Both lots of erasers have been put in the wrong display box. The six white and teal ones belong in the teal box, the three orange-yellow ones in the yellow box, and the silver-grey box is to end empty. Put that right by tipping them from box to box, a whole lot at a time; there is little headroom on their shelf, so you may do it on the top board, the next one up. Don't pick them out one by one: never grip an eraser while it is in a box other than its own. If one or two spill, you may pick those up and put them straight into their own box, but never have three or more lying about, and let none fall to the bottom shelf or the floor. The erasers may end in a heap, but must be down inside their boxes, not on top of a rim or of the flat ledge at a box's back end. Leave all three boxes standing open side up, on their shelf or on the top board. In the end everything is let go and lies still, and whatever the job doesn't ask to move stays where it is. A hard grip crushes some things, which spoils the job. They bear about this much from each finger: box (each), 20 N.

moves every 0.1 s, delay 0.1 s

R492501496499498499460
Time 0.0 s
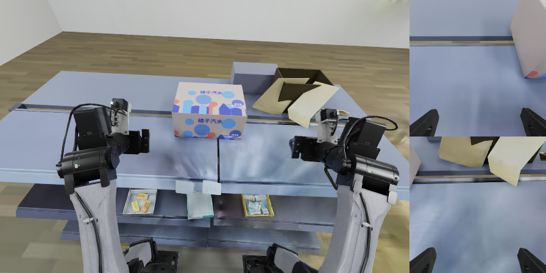C547 R585607349503558581600502495092 L446605352504554584600499496092

R485501491499496499460
R470503481497492498460
R459503471496489497471
R444505457495482496481
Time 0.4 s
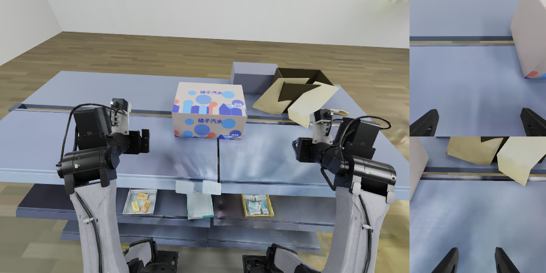C547 R576608347496560580600500505028 L446605352504554584600499496092

R438508448494479496495
R437513441492475497500
R440517439491474497500
R447524439490473497500
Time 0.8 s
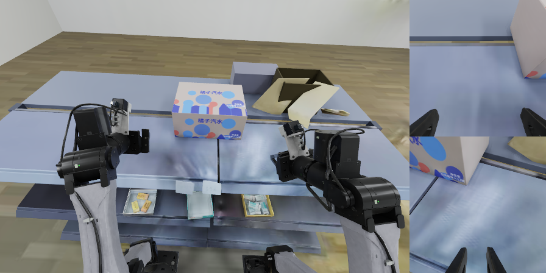C547 R553609333474562574594497535024 L446605352504554584600499496092

R451528441490473497500
R463533448492477497500
R472534455495481498500
R480540467499487498500
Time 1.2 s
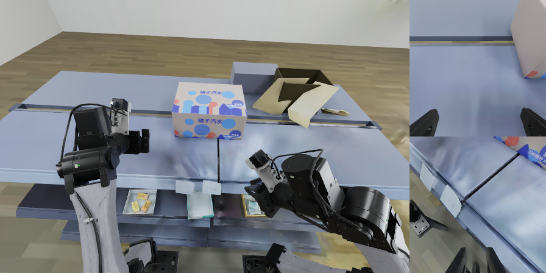C547 R531620310449571548568499574024 L446605352504554584600499496092

R480542477502491499500
R477550488506495500500
R474557495509499500500
R473563503511504502500
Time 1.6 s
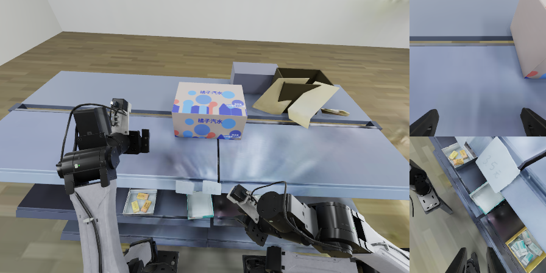C547 R525642301449576540553492584024 L446605352504554584600499496092

R473562509513508504500
R474558520513515508500
R475553525513520511500
R477543535511529515500
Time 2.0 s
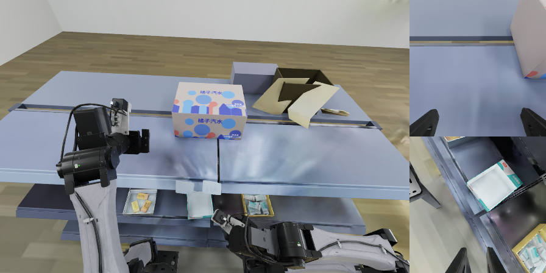C547 R521669303458576550557479580024 L446605352504554584600499496092

R478536541509535518500
R481528551507542522500
R486524558507547525500
R489517556507545526500
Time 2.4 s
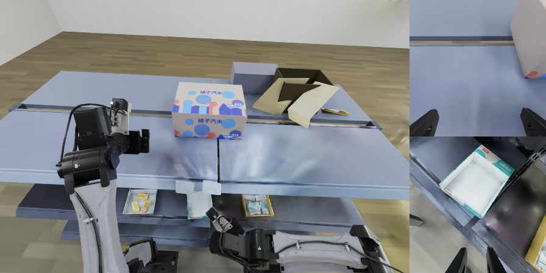C547 R518687315476571566582478554024 L446605352504554584600499496092

R491512551507540526500
R493504541507532524500
R496501533507526520500
R497497521506517514500
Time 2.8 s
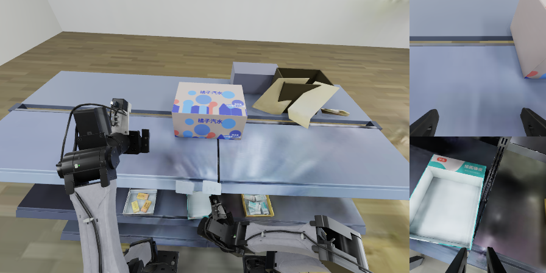C547 R516694327488566574597493522024 L446605352504554584600499496092

R499494513505511509500
R500492509505507506500
R501492507504505504500
R502494506504505502500
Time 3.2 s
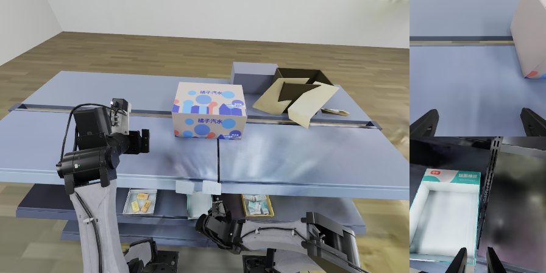C547 R515694329488564576599499517024 L446605352504554584600499496092

R503495506503505501500
R503495505503504501500
R501496504502502501500
R500497502
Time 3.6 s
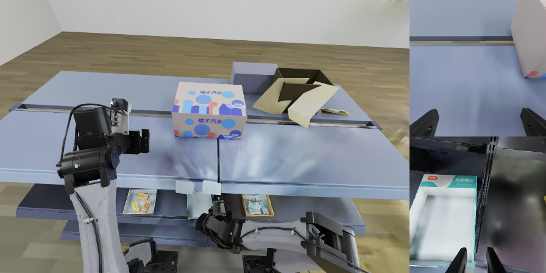C547 R516693330490562578599499513024 L446605352504554584600499496092

R499498501
hold
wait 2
R497504510
R494509521500501500500
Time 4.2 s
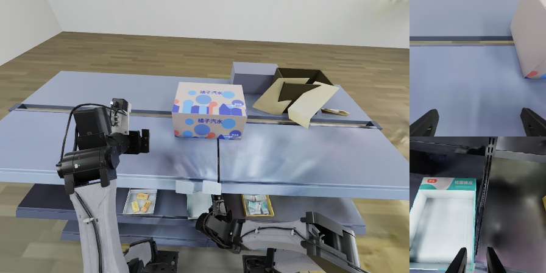C547 R516692331490561579599501512024 L446605352504554584600499496092

R492515528
R487517527
R483509519499495501500
R482508514499494502500
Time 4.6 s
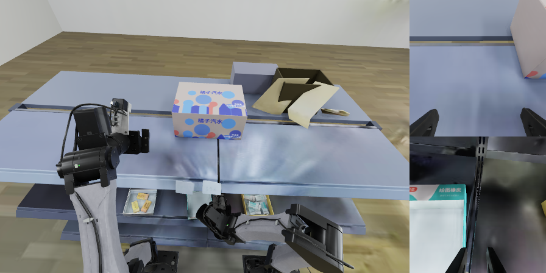C547 R518698340497561579600497506024 L446605352504554584600499496092

R483508511499494503500
R487509508499495502500
R488510505499495502500
R489510502499495501500
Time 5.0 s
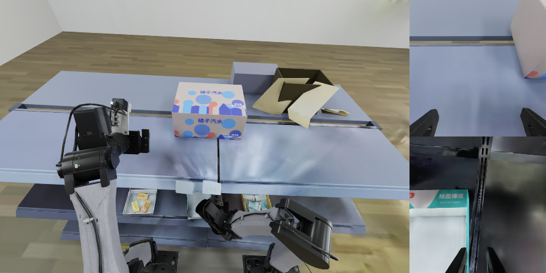C547 R516700343496560580600499507024 L446605352504554584600499496092

R491512501498495501500
R494511500498495500500
R495512499498496500500
R496514497497496500500
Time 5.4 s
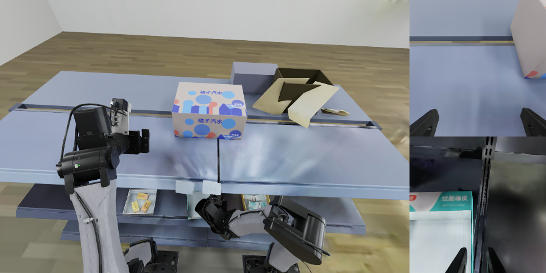C547 R514701345494559581600501507024 L446605352504554584600499496092

R497517496497496499500
R498516495497496499500
R499513495497496499500
R500511494497496498500
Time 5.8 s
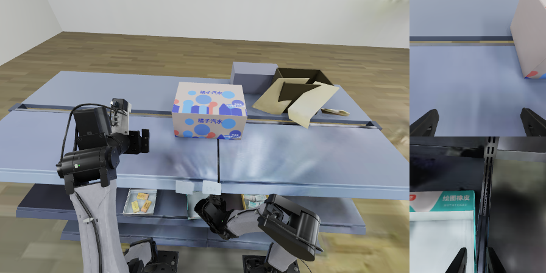C547 R514703345494559581600501507024 L446605352504554584600499496092

R500510494497496498500
R501511494497496498500
R501511494496496498500
R501509494497496498500
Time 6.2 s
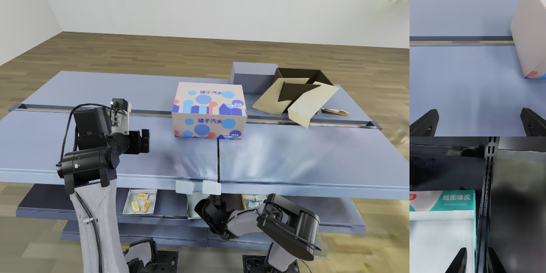C547 R514704345493559580600501508024 L446605352504554584600499496092

R500506496498497499500
R500503498
hold
hold
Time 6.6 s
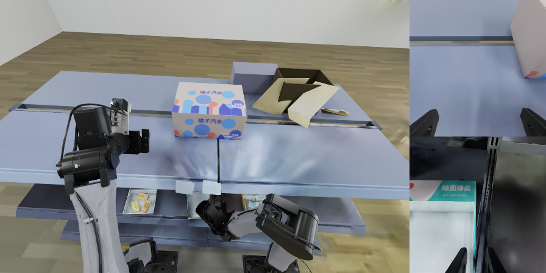C547 R514706344491561579599500511024 L446605352504554584600499496092

hold
hold
hold
R500500500500501500482
R500500500500501500482
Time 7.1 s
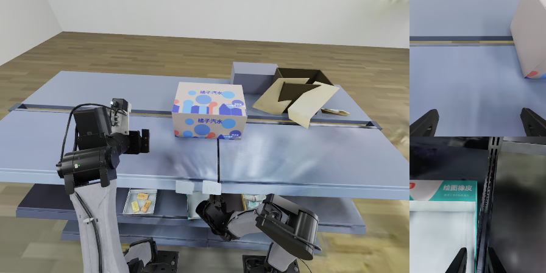C547 R514706344491561579599500511018 L446605352504554584600499496092

R500500500500501500493
hold
hold
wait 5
R501494500
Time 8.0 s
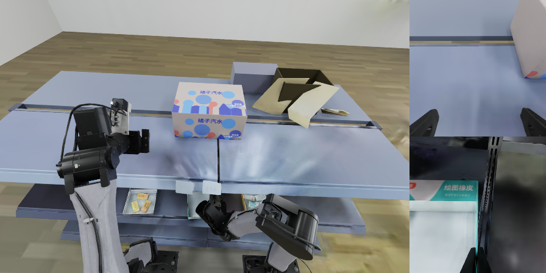C547 R514706344491561579599501511003 L446605352504554584600499496092

R501488500
R500480492500497499500
R500471484500493499500
R499461465500481500500
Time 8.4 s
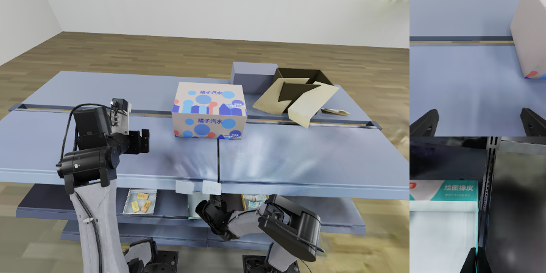C547 R514704343492562578599499511003 L446605352504554584600499496092

R499458449499470499500
R502460436499461497500
R502465432498456494500
R505468432499453492500
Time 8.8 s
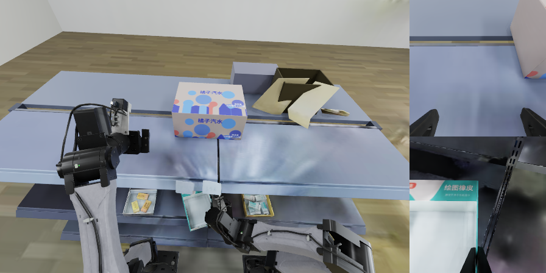C547 R512684327463557573591505541003 L446605352504554584600499496092

R509470433500452490500
R513466437501452489500
R513456441501452489500
R512440450502456492500
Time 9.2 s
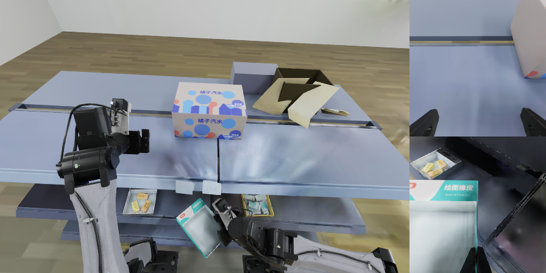C547 R514673312441558556570502572003 L446605352504554584600499496092

R514433456503458494500
R517432466503464495500
R517431471504468496500
R512429477502473498500
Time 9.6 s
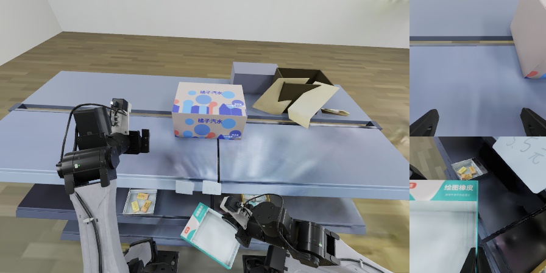C547 R520645305429559539545496589003 L446605352504554584600499496092

R508429481500476500500
R508433488498483503500
R509436491497488505500
R512448495497494506500
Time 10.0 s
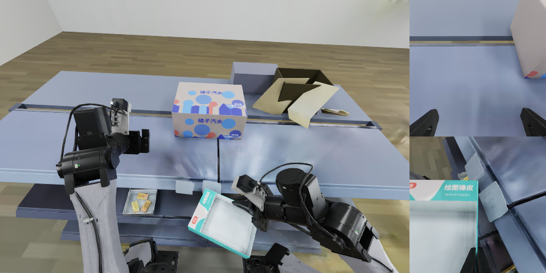C547 R525622309428560535541496591003 L446605352504554584600499496092

R514456499498499507500
R522469509498507506500
R528473518499513505500
R536479528500519504500
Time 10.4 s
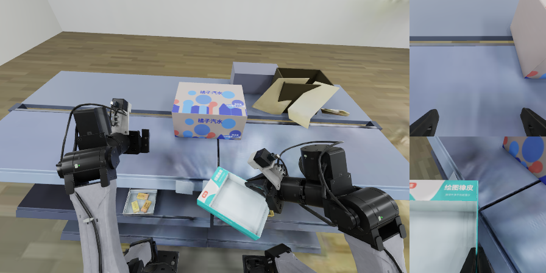C547 R533611316433560544555499584003 L446605352504554584600499496092

R540483533502521503500
R546488534502520502500
R548489534503519502500
R551491533504516502500
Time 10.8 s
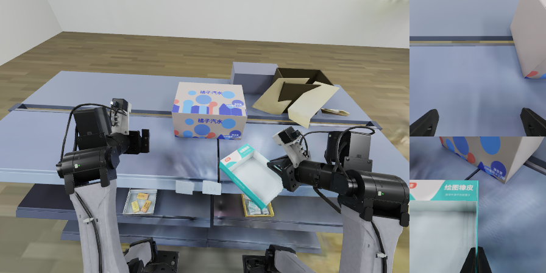C547 R555608332456563564583502556003 L446605352504554584600499496092

R551492532505513502500
R553492529506511501500
R554492528506509501500
R555492525508507500500
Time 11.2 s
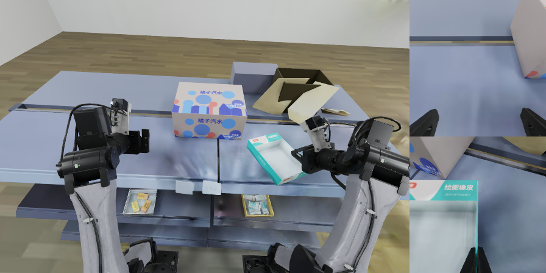C547 R579612344472566569594506533003 L446605352504554584600499496092

R557492526508506500500
R559495525509505499500
R561496526510504497500
R562499524510503497500
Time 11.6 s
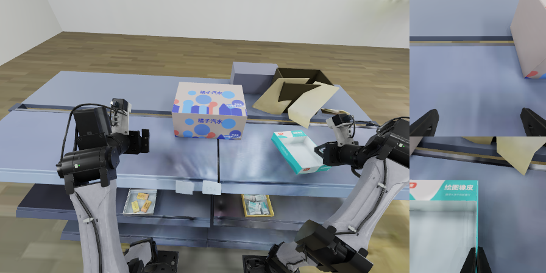C547 R600616350480568571598508519003 L446605352504554584600499496092

R562499524510502497500
R550495521511500496500
R537492517512498495500
R515491512512495494500
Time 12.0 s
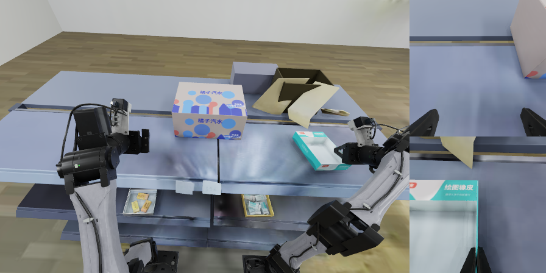C547 R623622355488569572599509509003 L446605352504554584600499496092

R503494508512494495500
R497497507511494496500
R494497504509494497500
R493493502508495496500
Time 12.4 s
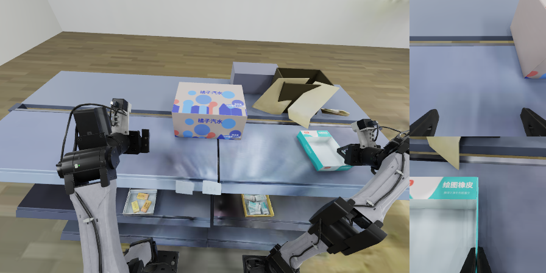C547 R626624356489566574599506510003 L446605352504554584600499496092

R493494502507495497500
R493494502506495498500
R493495501506495499500
R493494501506495499521
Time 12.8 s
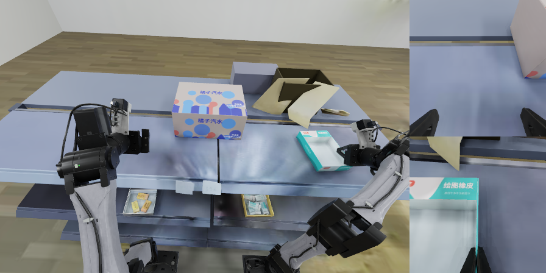C547 R626624357490565575599504510003 L446605352504554584600499496092

R493495501506495499521
R493493501506495499511
R493490501506496498500
R493489501506496498500
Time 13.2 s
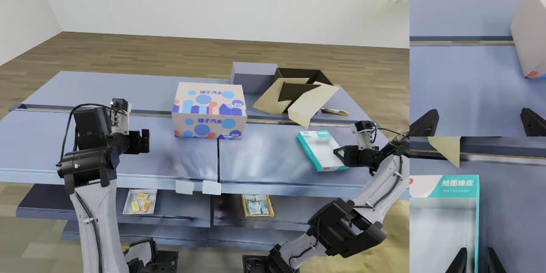C547 R626626357488565575599505512023 L446605352504554584600499496092

R493489501505497498500
R494490500504498499500
R496493500503499499500
R499487500
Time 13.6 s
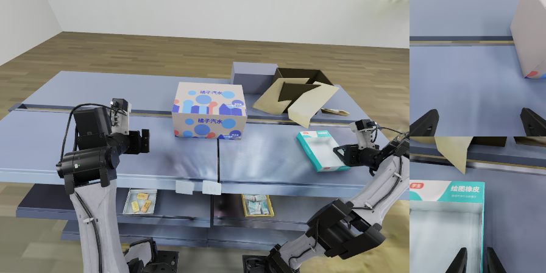C547 R625623357487562578599502514023 L446605352504554584600499496092

R500479500
R503469486503500501500
R505470473505500504500
R504489475502500508500
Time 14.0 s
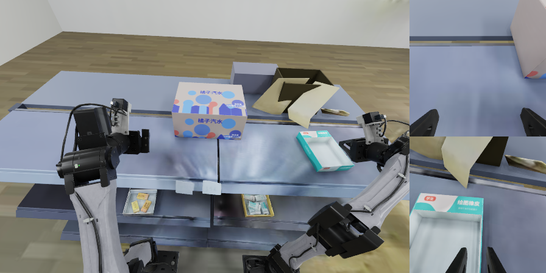C547 R625612355491557582599495514023 L446605352504554584600499496092

R499503488499499509500
R495511500497497509500
R496512503496497507500
R498512503496498507500
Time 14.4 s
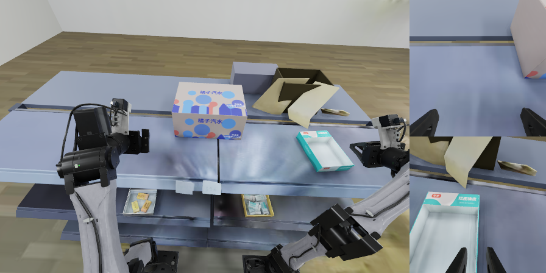C547 R626609349491553584599496513023 L446605352504554584600499496092

R500511503496499506500
R500508503497500505500
R498503502498500502500
R498499500
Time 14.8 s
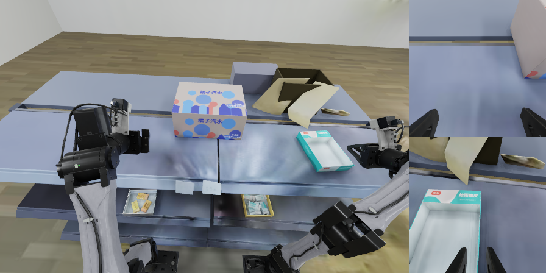C547 R626612350487555582599502514023 L446605352504554584600499496092

hold
hold
R502502500
R502502500
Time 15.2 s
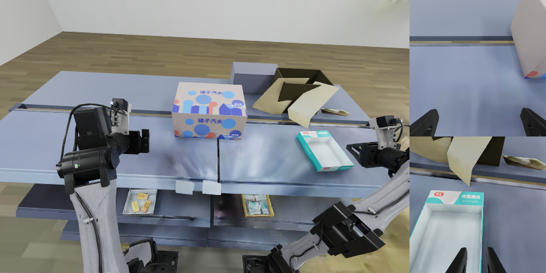C547 R626611350487555582599502515023 L446605352504554584600499496092

R502502500
R502502500
R502502500
R502502500
R502502500
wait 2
R501501492500502500500 L494501493499498500460
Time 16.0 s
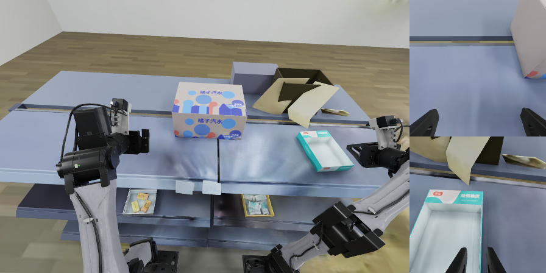C547 R626611350487556582599502514023 L446605352504554584600499496092

R502501483500505501500 L489502486499496500460
R501500465500511500500 L479506471497492499460
R499494449502516498500 L475508458497491499470
R494491430504524496500 L469514441495486499480
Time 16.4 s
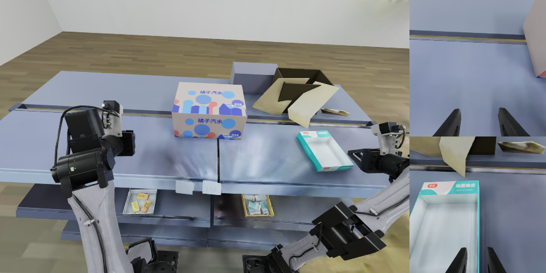C547 R628615344490557581599508507023 L439606348496555583600499506036

R492492420505529494500 L467519431494483499494
R490502422505531494500 L470528428493481498500
R490509431505530495500 L475535431494481498500
R489519449506525496500 L486542446496486497500
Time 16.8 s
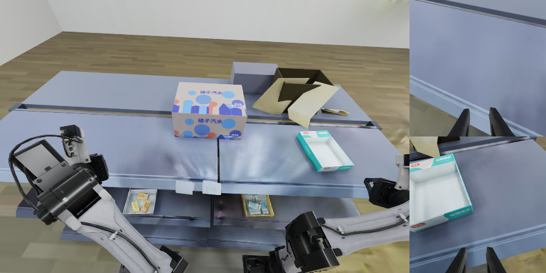C547 R626617316521557580595507470023 L420610325466559574592502540024

R491525461506520496500 L493542460500491498500
R489534474506515497500 L497548477503499498500
R489539482506512497500 L496552485506502498500
R486552493506508498500 L497562496510507498500
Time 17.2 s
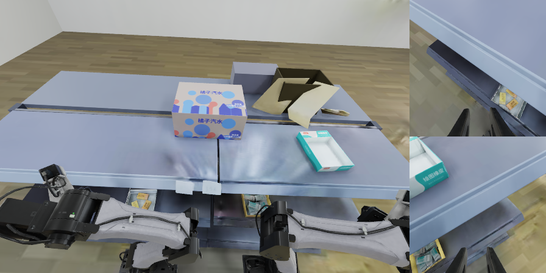C547 R622629301540556573582513445023 L413627308454564562580499559024

R484561499507506498500 L493568502512509500500
R482568507506502498500 L493572510513513502500
R483568511506500497500 L492570514513515505500
R482563519503494495500 L494562522511518508500
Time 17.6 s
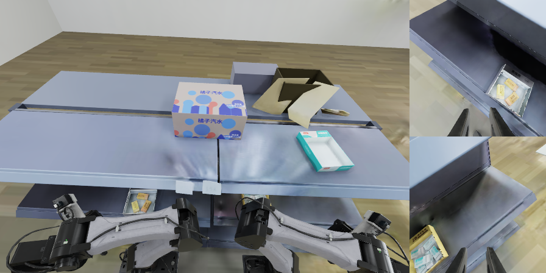C547 R614655301542555572576523439023 L412655306465563569582484555024

R481559524502490494500 L495555527509520510500
R476549533499481492500 L500547540505526513500
R474544537497477490500 L504544549503531514500
R467538543493470488500 L506536554501531515500
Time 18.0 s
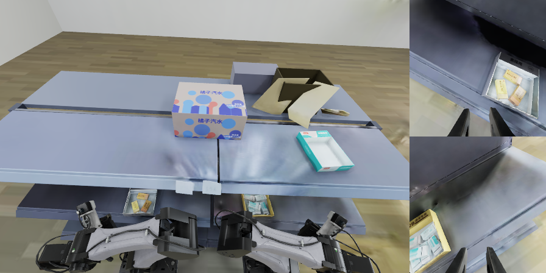C547 R603677311529554579585523452023 L414678314481559578593484534024

R463535548492468485500 L505531552500527513500
R466526544493472485500 L502522542499519512500
R475519539496480484500 L499515534500513511500
R490508531499490485500 L496507520500505507500
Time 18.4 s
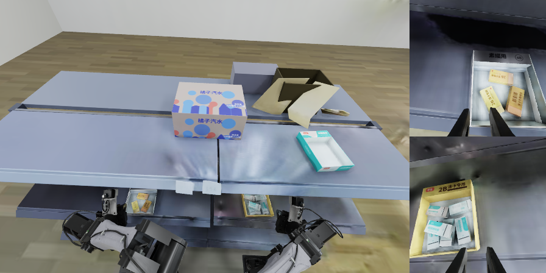C547 R582692327493562578599513499023 L420691331502561580600495501024

R496503527501495486500 L495501511501501504500
R506498519503502490500 L496500504
R512495513504505492500
R514492508505506494500 L503502501
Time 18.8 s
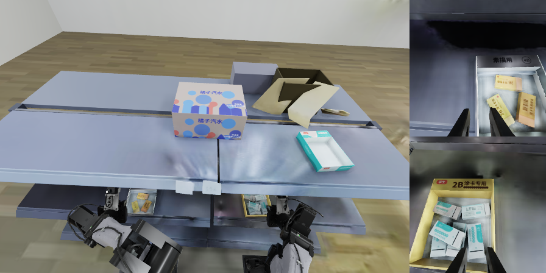C547 R578695333491565576600505507023 L418691333499560580600501500024

R512493506504504495500 L504502501
R509494505504503496500 L504502501
R508494505504502496500 L504501501
R506495504503502497500 L503500501
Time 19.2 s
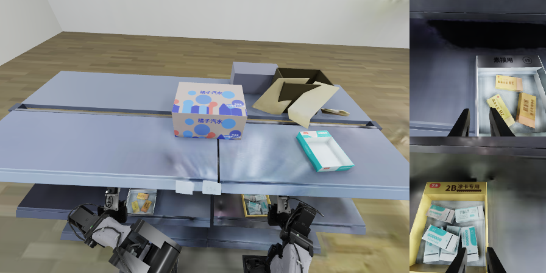C547 R580694333494564577600503504023 L418691333500560580600500500024

R504497502502501498500 L502499501
R502498501 L502499501
L502499501
L502499501
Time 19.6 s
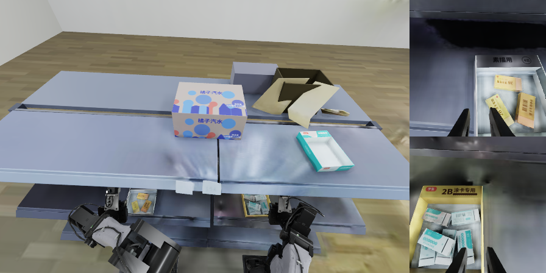C547 R581693334497563578600501503023 L418691333500561580600499500024

hold
hold
hold
hold
